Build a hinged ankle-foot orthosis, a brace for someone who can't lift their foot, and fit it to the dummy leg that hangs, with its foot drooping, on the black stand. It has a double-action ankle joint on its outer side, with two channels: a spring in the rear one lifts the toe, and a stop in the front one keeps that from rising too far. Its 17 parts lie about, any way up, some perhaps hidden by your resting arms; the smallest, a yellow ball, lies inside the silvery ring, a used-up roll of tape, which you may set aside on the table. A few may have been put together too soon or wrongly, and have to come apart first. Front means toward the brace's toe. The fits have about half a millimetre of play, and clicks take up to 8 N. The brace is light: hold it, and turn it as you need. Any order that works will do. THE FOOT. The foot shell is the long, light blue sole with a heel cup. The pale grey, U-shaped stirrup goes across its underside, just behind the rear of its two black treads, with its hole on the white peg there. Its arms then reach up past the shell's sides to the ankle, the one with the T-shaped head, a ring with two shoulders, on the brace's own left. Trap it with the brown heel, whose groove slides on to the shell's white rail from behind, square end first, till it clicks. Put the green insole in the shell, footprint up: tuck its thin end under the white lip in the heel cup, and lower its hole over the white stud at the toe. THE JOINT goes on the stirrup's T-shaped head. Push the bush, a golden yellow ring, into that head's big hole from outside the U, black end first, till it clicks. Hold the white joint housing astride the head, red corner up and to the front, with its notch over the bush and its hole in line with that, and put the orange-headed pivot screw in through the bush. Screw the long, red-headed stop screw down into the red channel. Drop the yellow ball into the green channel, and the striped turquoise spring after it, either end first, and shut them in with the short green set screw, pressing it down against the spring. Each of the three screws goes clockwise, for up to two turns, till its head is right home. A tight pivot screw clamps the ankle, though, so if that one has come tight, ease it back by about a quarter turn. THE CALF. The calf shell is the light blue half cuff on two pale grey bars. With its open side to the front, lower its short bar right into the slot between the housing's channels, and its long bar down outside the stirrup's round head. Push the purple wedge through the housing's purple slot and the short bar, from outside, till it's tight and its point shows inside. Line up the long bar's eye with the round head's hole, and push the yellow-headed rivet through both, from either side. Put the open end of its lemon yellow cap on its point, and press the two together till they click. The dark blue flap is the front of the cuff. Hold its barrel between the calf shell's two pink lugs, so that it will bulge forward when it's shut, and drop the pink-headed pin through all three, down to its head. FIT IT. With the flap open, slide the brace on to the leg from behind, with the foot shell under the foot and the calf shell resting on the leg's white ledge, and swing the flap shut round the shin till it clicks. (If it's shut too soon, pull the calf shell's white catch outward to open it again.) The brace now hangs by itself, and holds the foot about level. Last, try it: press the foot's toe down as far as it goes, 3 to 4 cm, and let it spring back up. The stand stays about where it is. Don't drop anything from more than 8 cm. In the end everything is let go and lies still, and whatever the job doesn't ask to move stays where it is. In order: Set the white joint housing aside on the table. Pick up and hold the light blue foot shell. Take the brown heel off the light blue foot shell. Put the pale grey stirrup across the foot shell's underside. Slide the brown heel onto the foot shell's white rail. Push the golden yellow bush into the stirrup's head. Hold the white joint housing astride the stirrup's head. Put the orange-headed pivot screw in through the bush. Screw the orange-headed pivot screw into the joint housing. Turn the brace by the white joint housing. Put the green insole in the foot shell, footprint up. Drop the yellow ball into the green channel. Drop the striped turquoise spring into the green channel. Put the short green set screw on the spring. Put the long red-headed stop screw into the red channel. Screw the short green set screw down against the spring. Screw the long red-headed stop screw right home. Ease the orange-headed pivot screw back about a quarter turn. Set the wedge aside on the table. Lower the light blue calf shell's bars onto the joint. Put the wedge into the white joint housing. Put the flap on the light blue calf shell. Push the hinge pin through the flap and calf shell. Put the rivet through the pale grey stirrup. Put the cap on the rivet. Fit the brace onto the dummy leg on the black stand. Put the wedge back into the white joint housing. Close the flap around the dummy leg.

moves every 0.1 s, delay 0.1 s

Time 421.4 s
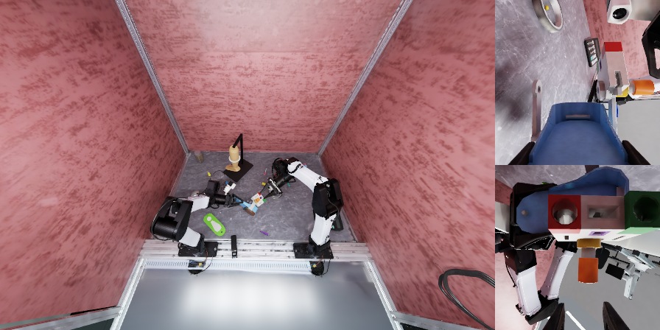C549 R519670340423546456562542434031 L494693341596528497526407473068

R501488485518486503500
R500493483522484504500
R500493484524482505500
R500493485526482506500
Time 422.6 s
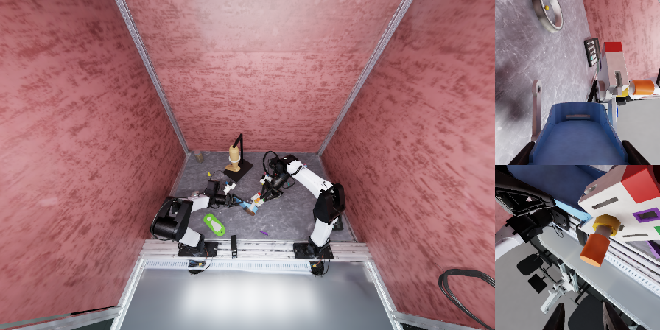C549 R520670332439565455573569502031 L494693341596528497526407473068

R500493495526479508500
R500493494526479508500
R500492494526478508500
R500492495526478508500
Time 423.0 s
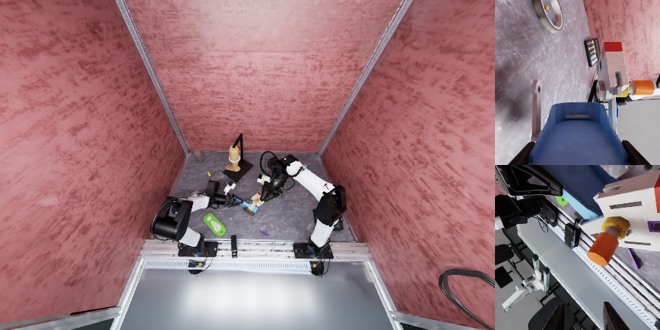C549 R520670331445571457566569530031 L494693341596528497526407473068

R499492496526478508500
R499492497526478508500
R499491497526477508500
R499490498525477508500
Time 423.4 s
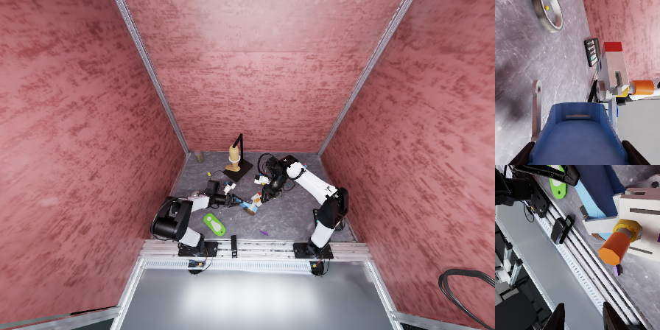C549 R521670329450577461554563556031 L494693341596528497526407473068

R499490499525477508500
R499490499525477507500
R499490498524477507500
R499489499524477507500
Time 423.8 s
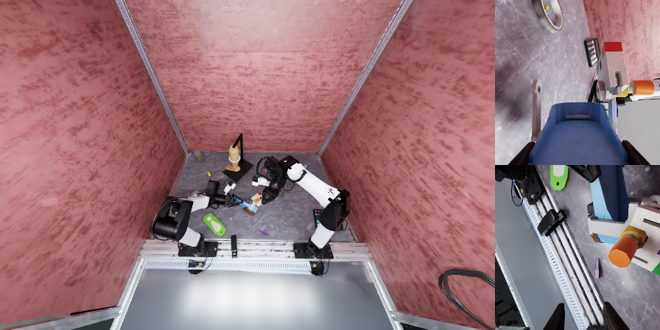C549 R521669329455582465537552577031 L494693341596528497526407473068

R500489500524477507500
R499488500524476507500
R499488500524476506500
R498487501524476506500
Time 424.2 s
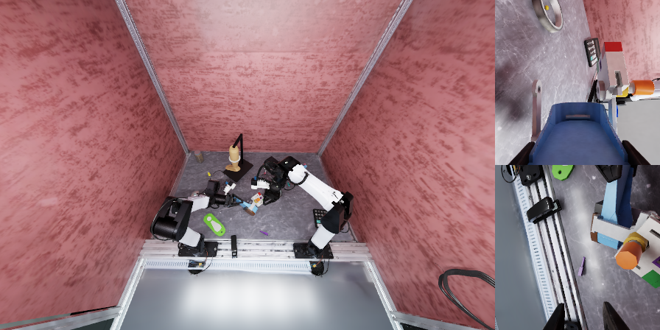C549 R522668328460587471517538591031 L494693341596528497526407473068

R499488501524476506500
R499487502523476506500
R499487502523476505500
R498486502523476505500
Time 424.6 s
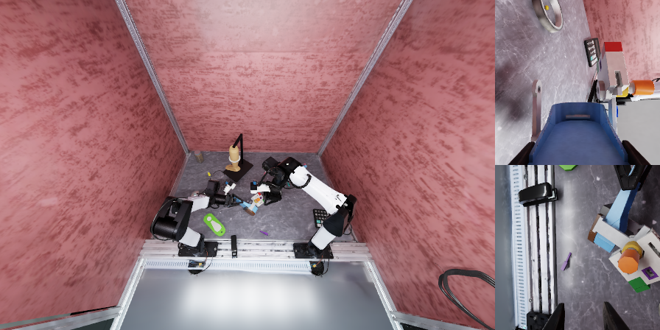C549 R522667328464590477494522597031 L494693341596528497526407473068

R498486502523476505500
R498485503523476505500
R498484503523476504500
R498484503523476504500
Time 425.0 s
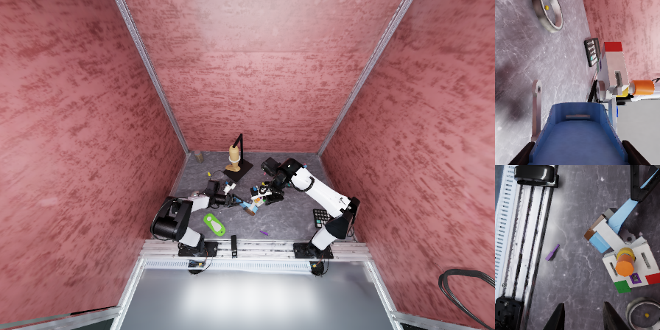C549 R523665328467593485471505596031 L494693341596528497526407473068

R498484503522476503500
R499483504522476503500
R498483504522476503500
R499483504522476502500
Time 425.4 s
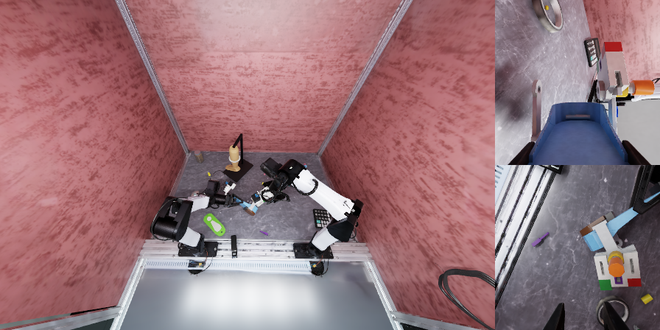C549 R523663328471595493449491586031 L494693341596528497526407473068

R498482504522476502500
R498481504523476502500
R498480504523476502500
R499479504523476501500
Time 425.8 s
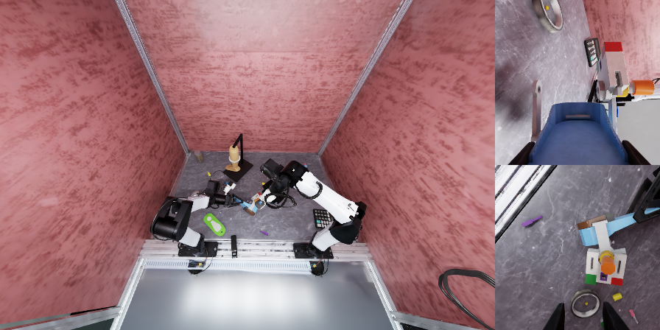C549 R524661328473596501430479568031 L494693341596528497526407473068

R499479505522476501500
R498479506522476500500
R498479506522477500500
R498479505522477500500
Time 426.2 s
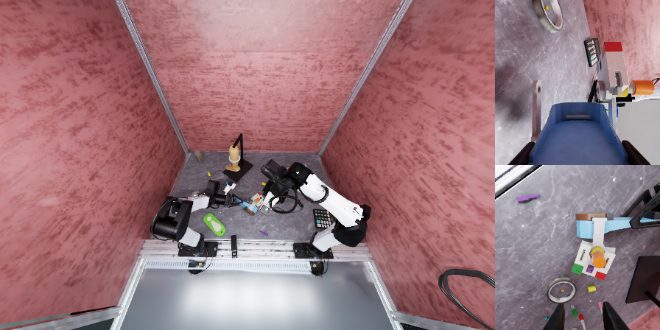C549 R524658329475596510415473545031 L494693341596528497526407473068

R496488507521479500500
R493497510519481500500
R489515514515488501500
R486527516510493501500
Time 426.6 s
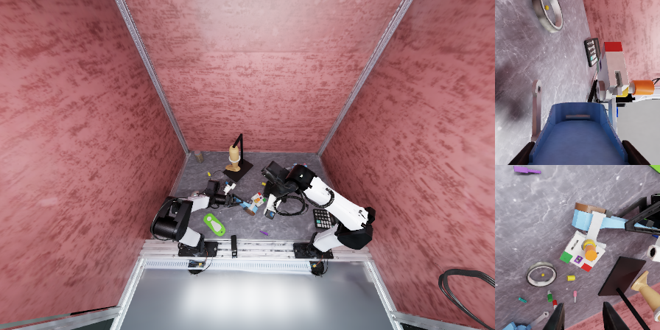C549 R524658330475595519407471524031 L494693341596528497526407473068

R483529517508497503500
R482520516507499505500
R483516515507500506500
R485514513506500506500
